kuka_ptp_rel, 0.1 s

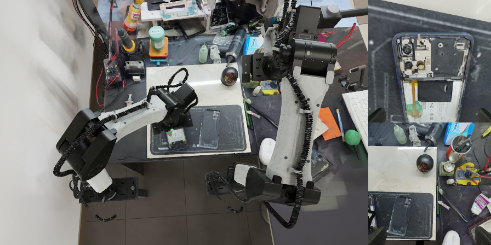R joints -13 78 99 -83 -5 -12, 282 -277 319, 47 -1 -88, 1 -100 2, 94. L joints -49 104 67 -50 -1 -58, 219 -15 46, 5 -3 -100, 16 -99 4, 94. Camera -44 -47 864, 32 -1 -95, -6 -100 -1

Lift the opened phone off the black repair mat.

L: PTP_REL {A1 -0.02, A2 -0.03, A3 -0.06, A4 0.05, A5 0.05, A6 0.00}
